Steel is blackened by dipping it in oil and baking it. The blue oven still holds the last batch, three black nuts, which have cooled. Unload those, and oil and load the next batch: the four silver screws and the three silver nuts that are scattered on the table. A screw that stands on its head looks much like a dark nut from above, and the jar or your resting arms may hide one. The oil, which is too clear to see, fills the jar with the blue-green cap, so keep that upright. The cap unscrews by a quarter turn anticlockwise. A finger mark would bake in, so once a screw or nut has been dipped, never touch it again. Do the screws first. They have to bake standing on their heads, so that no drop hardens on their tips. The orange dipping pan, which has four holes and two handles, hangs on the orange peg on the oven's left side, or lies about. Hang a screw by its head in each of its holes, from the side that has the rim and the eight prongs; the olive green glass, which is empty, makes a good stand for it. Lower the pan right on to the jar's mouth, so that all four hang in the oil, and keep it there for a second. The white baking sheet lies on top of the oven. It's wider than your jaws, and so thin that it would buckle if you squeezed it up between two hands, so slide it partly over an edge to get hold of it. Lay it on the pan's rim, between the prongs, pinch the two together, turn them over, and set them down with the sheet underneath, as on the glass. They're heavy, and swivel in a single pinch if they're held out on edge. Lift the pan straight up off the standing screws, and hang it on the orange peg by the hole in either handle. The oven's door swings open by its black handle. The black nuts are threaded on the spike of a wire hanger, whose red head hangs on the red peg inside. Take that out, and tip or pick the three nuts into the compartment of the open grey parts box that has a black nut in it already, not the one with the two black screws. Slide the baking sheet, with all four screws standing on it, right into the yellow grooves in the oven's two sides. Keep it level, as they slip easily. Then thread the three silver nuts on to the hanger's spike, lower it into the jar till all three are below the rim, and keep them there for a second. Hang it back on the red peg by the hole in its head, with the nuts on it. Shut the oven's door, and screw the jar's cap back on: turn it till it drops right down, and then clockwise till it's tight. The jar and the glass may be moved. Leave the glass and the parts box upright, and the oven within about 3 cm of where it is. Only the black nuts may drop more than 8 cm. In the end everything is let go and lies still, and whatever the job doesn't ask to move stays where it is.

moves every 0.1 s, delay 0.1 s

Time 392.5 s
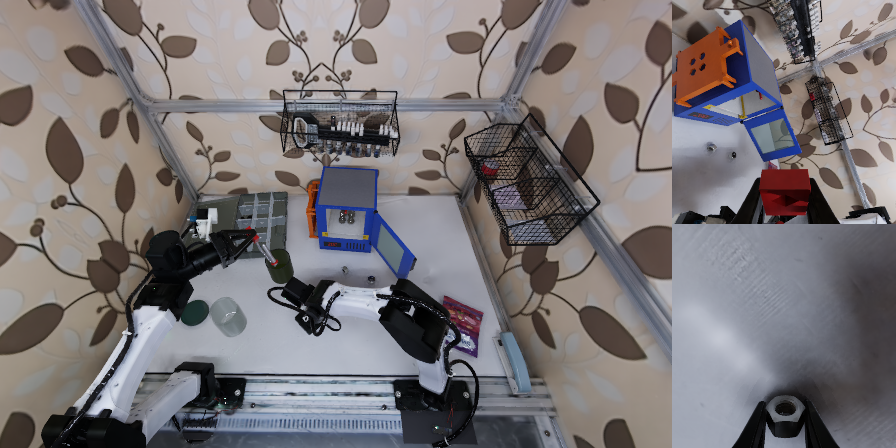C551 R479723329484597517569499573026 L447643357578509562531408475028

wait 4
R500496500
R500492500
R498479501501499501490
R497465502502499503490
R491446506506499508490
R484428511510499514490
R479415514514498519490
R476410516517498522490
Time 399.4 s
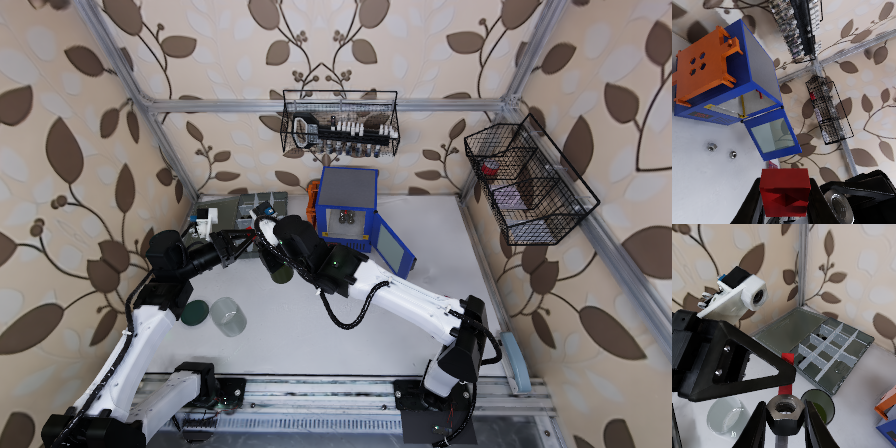C551 R453640349429537560566506575026 L447643357578510562531408475028

R499511499
R499512498
R500513498
R500513498497501499490
R500513497
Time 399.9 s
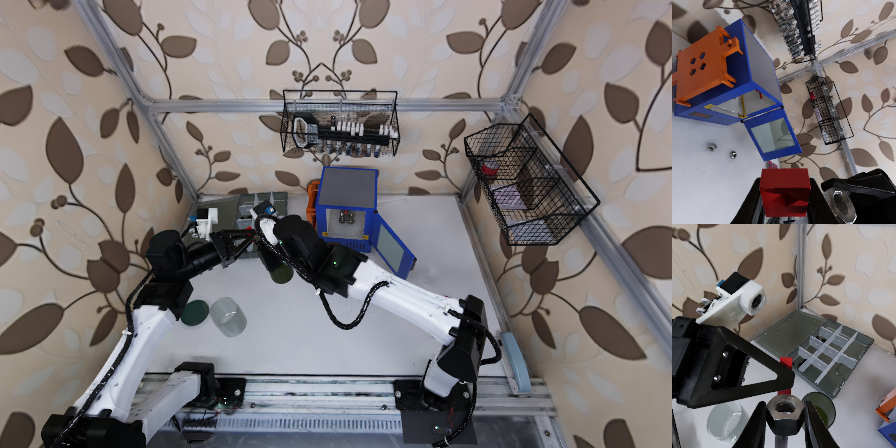C551 R452639349429536560566507574026 L447643357578510562531408475028

R500513497497501499490
R500511497
R500505497
hold
hold
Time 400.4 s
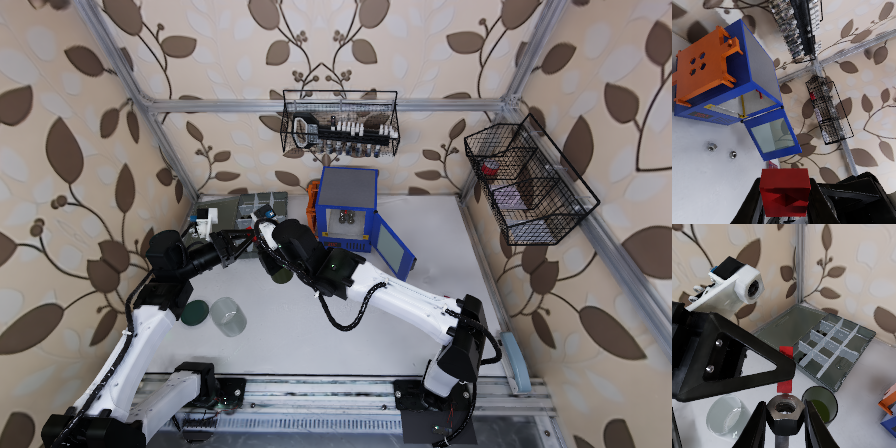C551 R452643349430539560567508574026 L447643357578510562531408475028

R500498499
R501498500
R501498500
R501498500
R501498500
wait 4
R501499499
R500500498
R500500498
R500499498
R500498498
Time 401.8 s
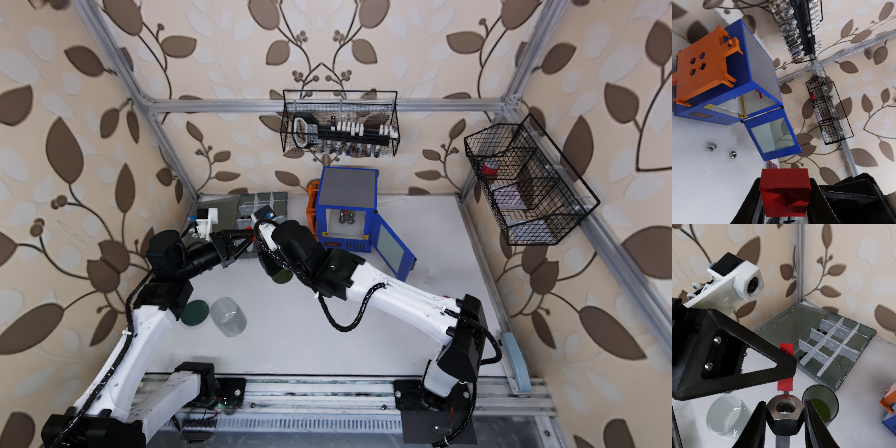C551 R452644349430539560567508574026 L447643357578510562531408475028

R500497498
R500497498
R500497498
R500497498
R501497499
R501497499
R501498500
R501498500
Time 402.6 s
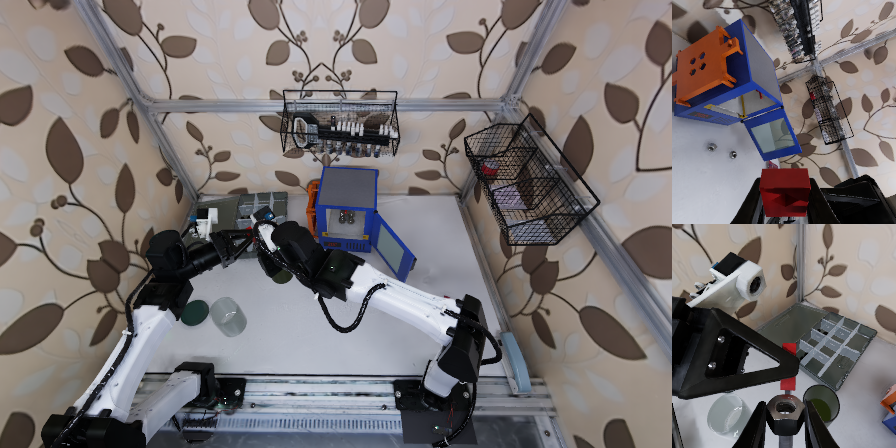C551 R452643348430539560567508574026 L447643357578510562531408475028

hold
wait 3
R501502499
R501503499
R503506497
R503507496
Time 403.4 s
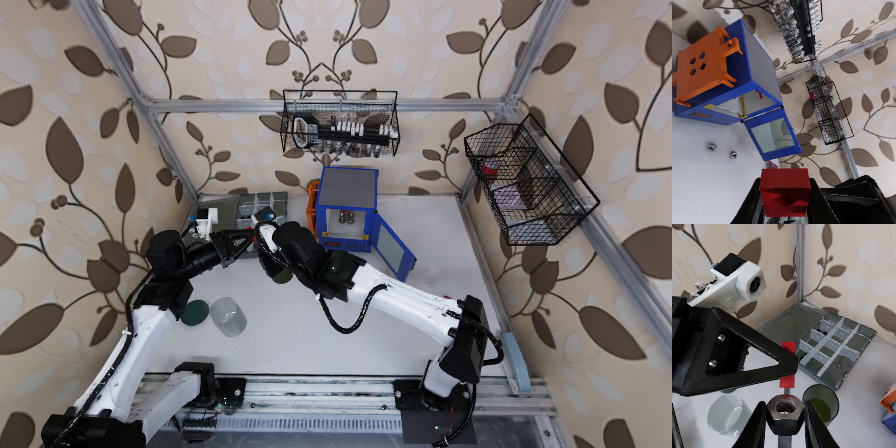C551 R453644348430539560567508574026 L447643357578510562531408475028

R503506496
R502505496
R502504497
R502506496
R502506496
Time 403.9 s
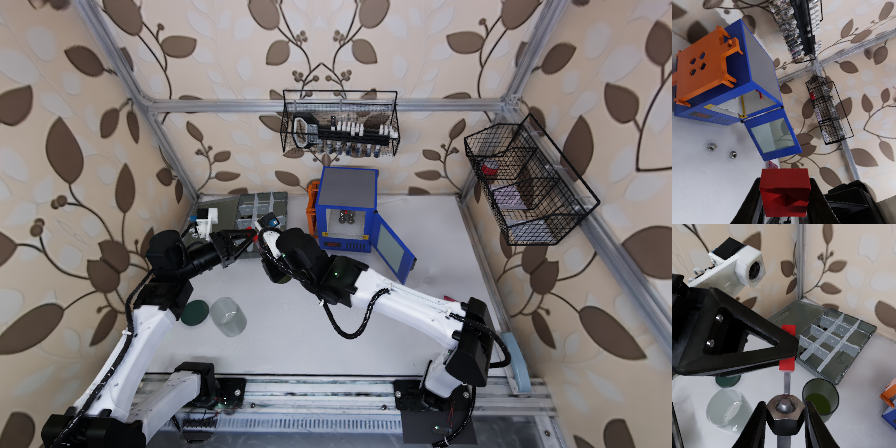C551 R454647346430539560567508574026 L447643357578510562531408475028

R501504497
R500502499
hold
hold
hold
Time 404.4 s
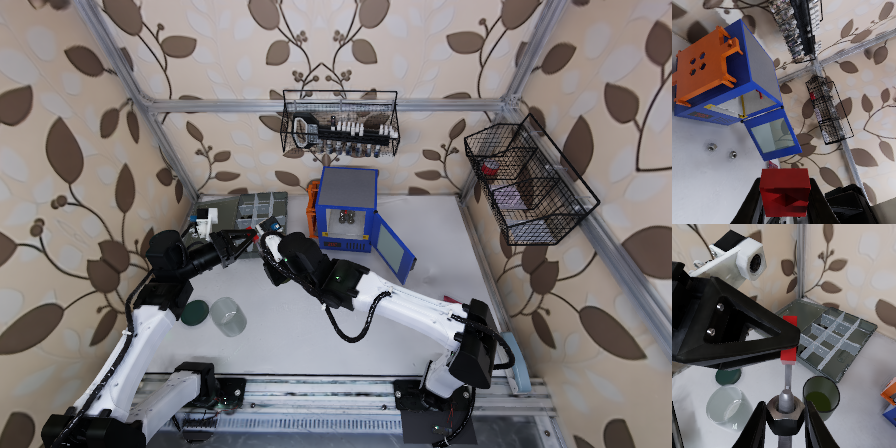C551 R455648345430538560567508574026 L447643357578510562531408475028

hold
hold
R500500500500500500514 L500501502502498501490
R500500500500500500511 L499502504504497502490
R501500499500500500510 L498503508509494505490
L498503512513492507490
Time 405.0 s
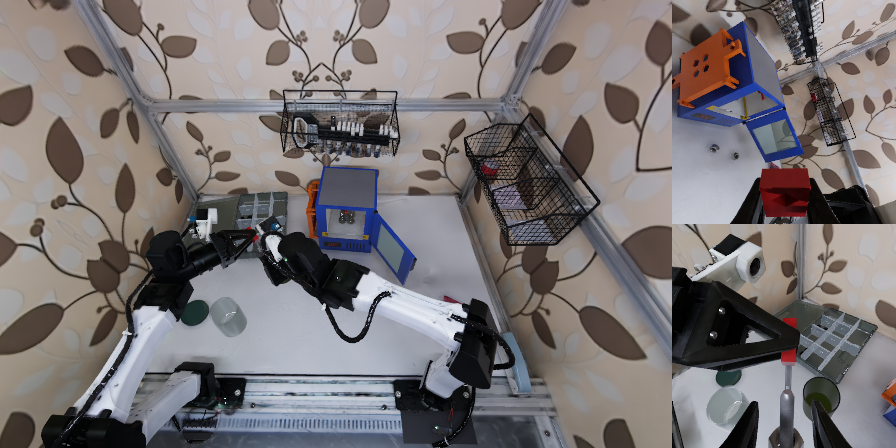C551 R454648345430538560567508574037 L447645358577510563533409475028

R505500495 L497500516518489509490
R509498492 L496498519522487511490
R515497488499499498500 L494496521525485512490
R520497487499498497500 L493495523526484512490
R522508491499496491500 L492494524527484512490
